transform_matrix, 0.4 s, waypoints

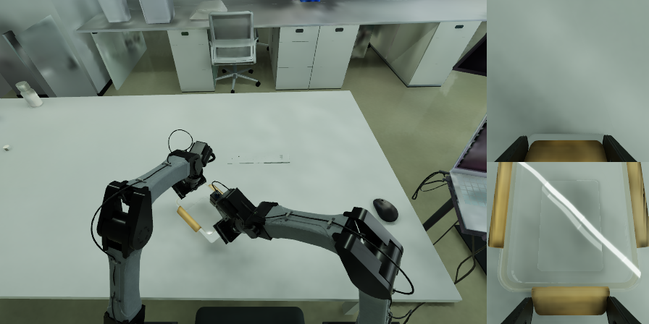R 298 72 99, 42 43 -80, 71 -70 0, 64. L 456 232 92, 34 35 -87, 71 -71 -1, 65. Camera -106 -6 817, 69 2 -72, 1 -100 -3
right matrix: 0.561 0.711 0.424 0.298 0.567 -0.704 0.428 0.072 0.603 0.000 -0.798 0.099; gripper: 0.064
left matrix: 0.619 0.708 0.339 0.456 0.615 -0.706 0.352 0.232 0.489 -0.009 -0.872 0.092; gripper: 0.065

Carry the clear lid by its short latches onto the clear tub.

right matrix: 0.565 0.710 0.420 0.300 0.572 -0.704 0.420 0.072 0.594 0.003 -0.804 0.099; gripper: 0.059
left matrix: 0.620 0.708 0.340 0.458 0.615 -0.707 0.350 0.232 0.487 -0.008 -0.873 0.088; gripper: 0.059
